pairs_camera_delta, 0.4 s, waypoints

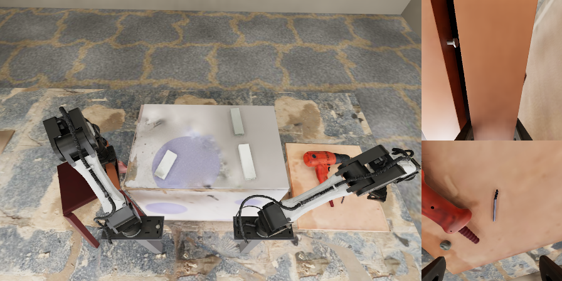R 613 208 956, -8 52 85, 85 49 -21, 93. L -458 110 1038, -1 56 83, 90 -35 25, 36. Camera 1007, 2 -55 -84

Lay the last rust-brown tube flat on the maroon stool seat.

R: position x=+0 y=-1 z=-1 rotation rx=+0.1 ry=+0.6 rz=-0.2 grip=+1 | L: position x=+2 y=+1 z=+9 rotation rx=+0.3 ry=+0.2 rz=+0.6 grip=-36
